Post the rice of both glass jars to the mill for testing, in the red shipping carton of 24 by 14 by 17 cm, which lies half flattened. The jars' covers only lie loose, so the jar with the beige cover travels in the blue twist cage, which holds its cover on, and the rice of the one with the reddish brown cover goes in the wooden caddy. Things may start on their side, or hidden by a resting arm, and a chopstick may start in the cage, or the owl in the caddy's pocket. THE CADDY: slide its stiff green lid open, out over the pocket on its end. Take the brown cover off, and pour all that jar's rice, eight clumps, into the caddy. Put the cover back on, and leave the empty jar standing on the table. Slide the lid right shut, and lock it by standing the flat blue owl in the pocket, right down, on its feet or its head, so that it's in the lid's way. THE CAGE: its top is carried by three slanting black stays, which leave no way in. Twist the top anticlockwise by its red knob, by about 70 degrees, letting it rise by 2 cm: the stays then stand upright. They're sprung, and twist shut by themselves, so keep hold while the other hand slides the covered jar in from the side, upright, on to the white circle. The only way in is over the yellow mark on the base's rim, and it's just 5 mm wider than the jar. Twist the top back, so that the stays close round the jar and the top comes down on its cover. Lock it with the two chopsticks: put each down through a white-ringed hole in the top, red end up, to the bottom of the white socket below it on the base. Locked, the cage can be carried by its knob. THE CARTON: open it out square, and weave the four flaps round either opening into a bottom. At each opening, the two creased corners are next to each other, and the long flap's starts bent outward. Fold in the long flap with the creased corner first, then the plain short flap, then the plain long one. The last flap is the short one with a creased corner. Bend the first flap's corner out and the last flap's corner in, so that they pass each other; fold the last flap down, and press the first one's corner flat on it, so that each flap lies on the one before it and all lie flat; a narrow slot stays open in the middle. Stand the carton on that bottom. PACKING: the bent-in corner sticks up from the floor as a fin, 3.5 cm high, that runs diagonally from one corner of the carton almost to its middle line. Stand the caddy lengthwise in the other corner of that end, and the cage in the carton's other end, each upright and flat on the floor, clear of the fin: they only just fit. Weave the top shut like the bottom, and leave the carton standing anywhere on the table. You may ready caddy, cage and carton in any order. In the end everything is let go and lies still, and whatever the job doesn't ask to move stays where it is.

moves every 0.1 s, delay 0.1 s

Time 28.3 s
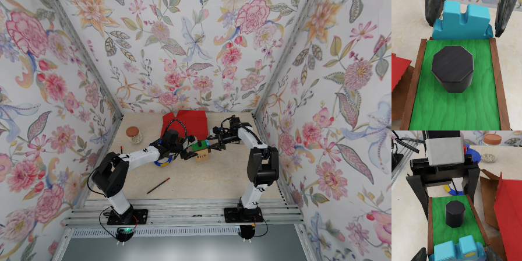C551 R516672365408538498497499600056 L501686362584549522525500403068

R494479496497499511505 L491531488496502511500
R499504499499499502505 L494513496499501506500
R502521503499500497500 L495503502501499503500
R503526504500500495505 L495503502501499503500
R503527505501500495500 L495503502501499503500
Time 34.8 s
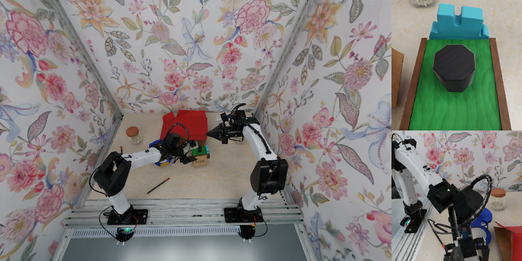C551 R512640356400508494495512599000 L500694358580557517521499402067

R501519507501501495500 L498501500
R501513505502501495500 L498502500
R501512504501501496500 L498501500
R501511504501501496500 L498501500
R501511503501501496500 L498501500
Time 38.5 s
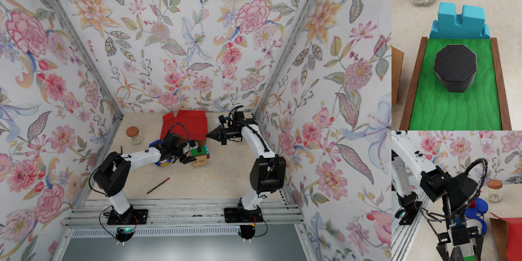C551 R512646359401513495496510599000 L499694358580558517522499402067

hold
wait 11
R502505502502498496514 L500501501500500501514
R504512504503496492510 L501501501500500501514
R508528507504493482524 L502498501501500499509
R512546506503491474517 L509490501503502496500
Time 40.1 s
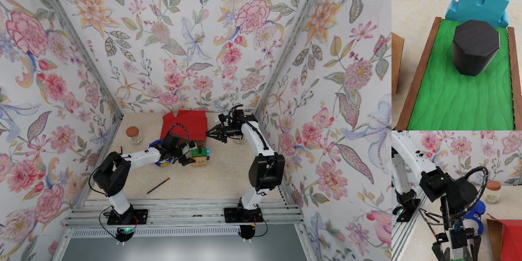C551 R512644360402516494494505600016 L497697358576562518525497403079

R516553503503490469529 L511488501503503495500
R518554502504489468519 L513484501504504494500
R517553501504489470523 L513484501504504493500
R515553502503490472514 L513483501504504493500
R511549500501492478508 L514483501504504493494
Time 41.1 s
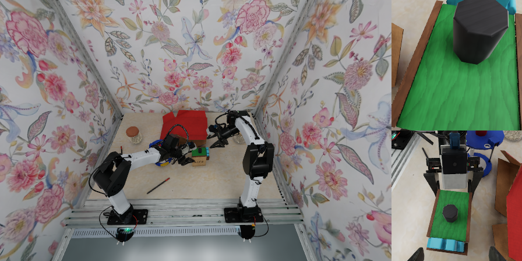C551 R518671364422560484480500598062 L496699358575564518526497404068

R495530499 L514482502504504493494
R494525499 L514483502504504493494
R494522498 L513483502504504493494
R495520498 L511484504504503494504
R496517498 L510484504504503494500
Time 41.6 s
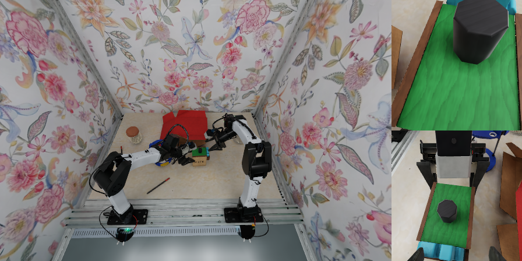C551 R516679364422561484479500598062 L496699358575563518526497403067

R496517497 L510483504504503494500
R497516497 L510483504504503494500
R497516497 L510483503504503494500
R497516498 L510483503504503494500
R497516497 L511483503504503494500
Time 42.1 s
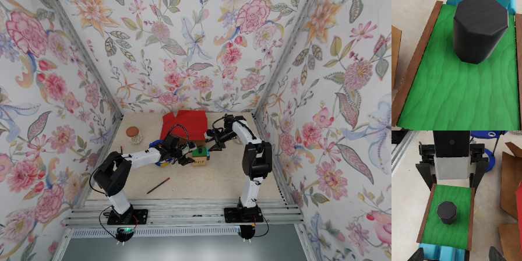C551 R516679363422560484480501598062 L496699358575563518525497403067

R497516497 L510483503504503494500
R497516497 L510483504504502494500
R497516497 L510483504504502494500
R497516498 L510483504504502494500
R497516498499498498500 L510483504504502494500
R497516498499498498500 L510483504504502494500
R497516498499498498500 L510483504504502494500
R497516498499498498500 L509484504504502494500
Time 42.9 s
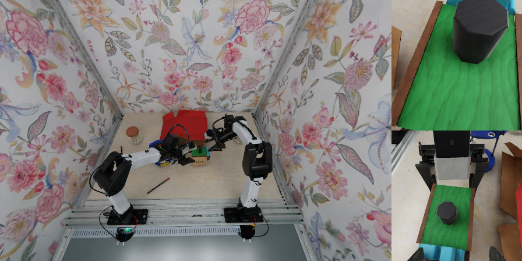C551 R516679363422560485481500598062 L496699358575563518525497403067

R498516498499498497500 L509484504504502494500
R498516498499498497500 L509484504504502494500
R498516498498498497500 L509484504504502494500
R498516498498498497500 L509484504504502494500
R498516498499498497500 L509484504504502494500
R498516498499498497500 L509484504504502494500
R498516498499498497500 L509484504503502495500
R498516498498498497500 L509485504503502495500
R498516498498498497500 L508485504503502495500
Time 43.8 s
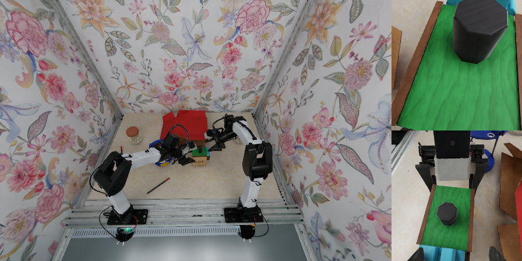C551 R516679363421560485481500598062 L497698358576563518525497403067

R500516499498498497500 L505489500503502496500
R502516500499499496500 L501495497
R503515501499499497500 L495507492498501503500
R503515501499499497500 L495507492498501503500
R503515501499499497500 L495507492498501503500
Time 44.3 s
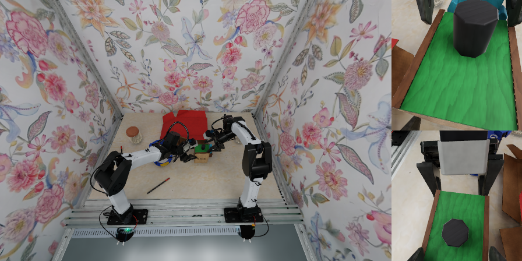C551 R515679362421560484480501598062 L500693361580557520525500403067

R503515501499499497500 L495507492498501503500
R503515501499499497500 L495507492498501503500
R503515501499499497500 L495507492498501503500
R503514501499499497500 L495507492498501502500
R503513501500499497500 L496506492
R503510502500499497500 L496505493
R503508502501499497500 L497504494
R502506502 L497503494
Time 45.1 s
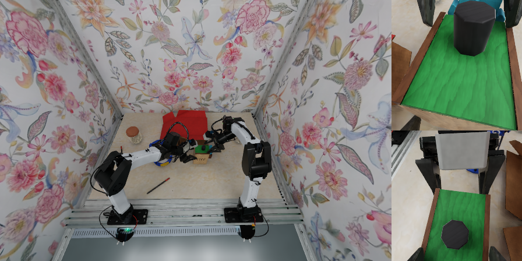C551 R515681362422560483480502598062 L499694360579558519524499403067

R502506502 L497503494
R502505502 L497503494
R501504502 L497503494
R501504502 L497503494
R501503502 L497503494
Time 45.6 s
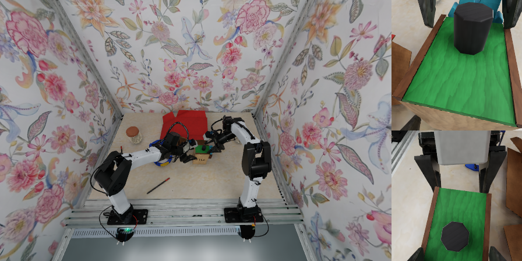C551 R515682362423561483480503598062 L499694360579558519524499403067

R501503502 L497503494
R500502502 L497502495
L497502496
L498501497
L498502497
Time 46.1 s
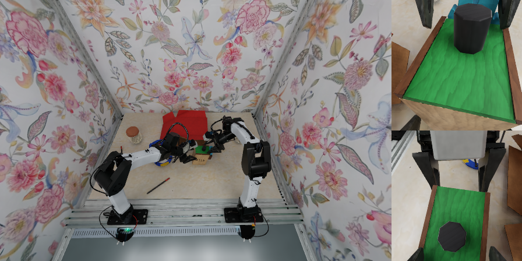C551 R515683362423562482480503598062 L499695360579558519524499403067

L498502497
R502490502 L498502497
R503480502 L498502497
R508472501502503500500 L498502497499500502514
R512467499501508501500 L497503496
R517466494500513502500 L495511497497499505524
R521460490500519503500 L489526502495496509515
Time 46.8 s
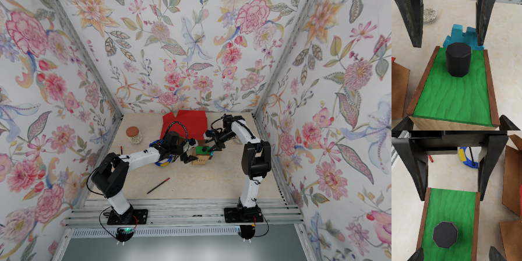C551 R517681364424564485481501598062 L502687358585550517519502402083

R516465489500515503500 L486535504493494512508
R507473491499510503500 L485536505493493513500
R500482495497506503500 L483537507493496514500
R499487494496504503500 L481538508493500514500
R499487494497503503500 L479539509493503514500
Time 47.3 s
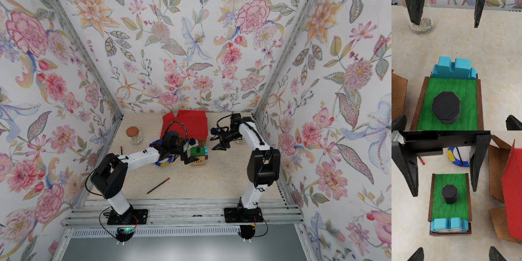C551 R522674363423564496493498600062 L503684357587547515515504401094

R499487493497503503500 L477545508491504516500
R500487493497503503500 L475553507489504517500
R500487493497503503500 L475555504488505518500
R499487493497503503500 L476554502488502518500
R499487492497502503500 L478553501487498517500
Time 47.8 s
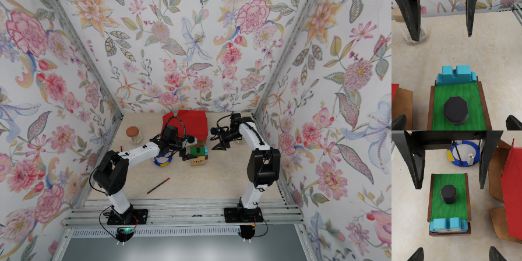C551 R522674364423564496494498600062 L502682360589545505501510400094

R499487492497502503500 L479552500487496517500
R499487492497502503500 L480552501487494517500
R499487492497502503500 L480552503487493517500
R499487492497502503500 L481551504487492517500
R500487492497502503500 L481551504487492517500
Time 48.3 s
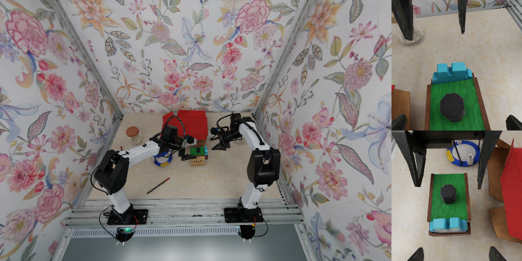C551 R522674364423564496494498600062 L502682359589546502497510401094

R499487492497502503500 L481551504487492517500
R499487493497502503500 L481551504487492517500
R498487493498502503500 L481551504487492517500
R499487493498502503500 L481551504487492517500
R499487493498502503500 L481547504488492516500
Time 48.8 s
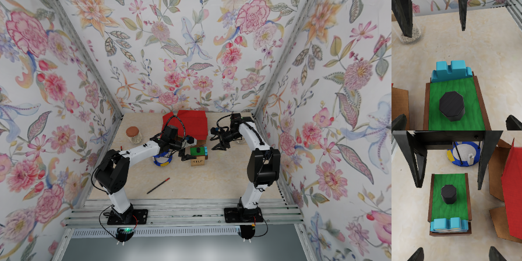C551 R522674363423564496494499600062 L501684359588547501497508400094

R499487493498502503500 L483536502490493513500
R498487493498502503500 L487523500493495510500
R498487493498502503500 L490517498495496508500
R498487493498502503500 L491516498495497508500
R499487493498501503500 L491516498495497508500
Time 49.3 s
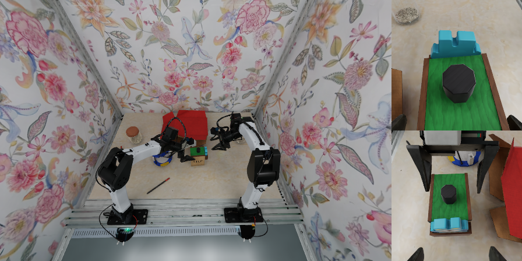C551 R522674363423564496495500600062 L499691360585552502500503400094

R499487493499501503500 L491516498495497508500
R499487493499501503500 L491515498495496507500
R498487493499501503500 L492515498495496507500
R498487493499501503500 L492515499495496507500
R498487493499501503500 L492515499495496507500
R499487493499501503500 L492515498495496507500
R499487493499501503500 L492515499495496507500
R498488494499501503500 L492515498495496507500
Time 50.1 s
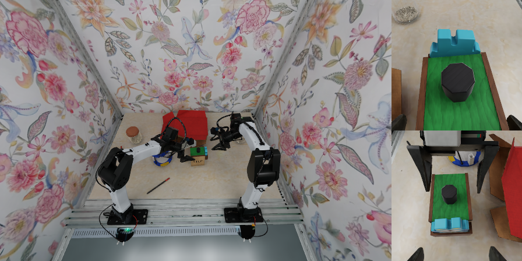C551 R522674363423564496495500600062 L499691360585553501500503400094

R498488494499501503500 L492515498495496507500
R498488494499501503500 L492515498495496507500
R498488494499501503500 L492515498495497507500
R498488494499501503500 L492515498495497507500
R498488494499501503500 L492514498496497506500
R498489495499501503500 L493512498496497506500
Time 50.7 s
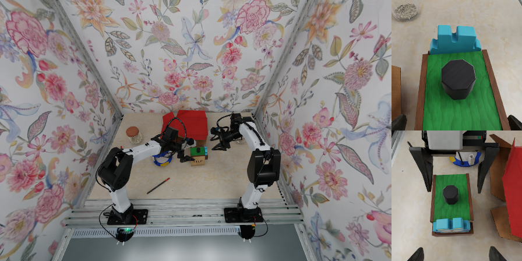C551 R522673363423564496495500600062 L498691360584554502501502400094

R498492497 L494512498496497505500
R498496499 L494512498496497505500
L494512498496498505500
L494511498496498505500
L494511498496498505500
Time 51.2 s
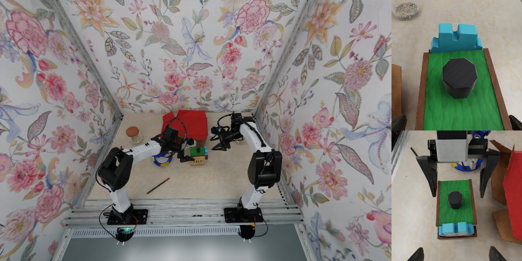C551 R522671361422562496496502600062 L498692360584555502501502400094

L494511498496498505500
L494511498496498505500
L494511498496498505500
L494511498496498505500
L494511498496498505500
L495509499497498504500
L497507500498498503500
L498503500
